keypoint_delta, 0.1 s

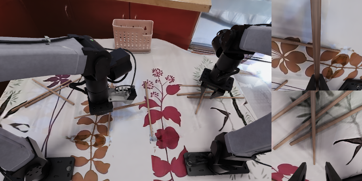R 288 476 324, 0 100 -6, 86 -3 -50, 33. L -105 465 240, -6 100 -4, 27 -2 -96, 6. Camera 545, 2 82 58, 100 -2 0

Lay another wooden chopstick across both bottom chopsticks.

R491520493496499515504502511 L538508496500502512507500501
